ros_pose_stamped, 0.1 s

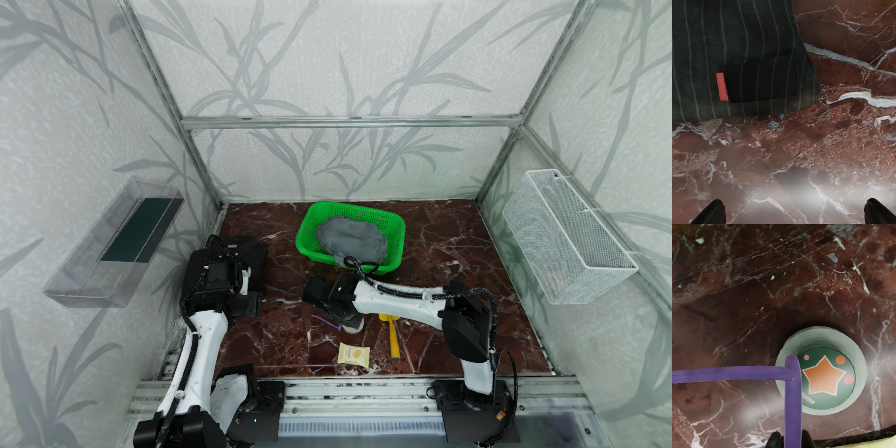R 198 36 83, 26 -5 -97, -40 -92 -6, 5. L 217 324 116, 41 0 -91, 1 -100 0, 69. Camera -122 58 885, 64 0 -77, 0 -100 -1
right_pose: {position: {x: 0.1979, y: 0.0356, z: 0.0831}, orientation: {x: -0.970, y: 0.206, z: -0.131, w: 0.002}}
right_gripper: {position: 0.0055}
left_pose: {position: {x: 0.2173, y: 0.3241, z: 0.1158}, orientation: {x: -0.978, y: -0.004, z: -0.207, w: 0.001}}
left_gripper: {position: 0.0688}

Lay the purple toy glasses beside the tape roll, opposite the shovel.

right_pose: {position: {x: 0.1952, y: 0.0721, z: 0.0781}, orientation: {x: -0.980, y: 0.151, z: -0.127, w: -0.015}}
right_gripper: {position: 0.0000}
left_gripper: {position: 0.0697}
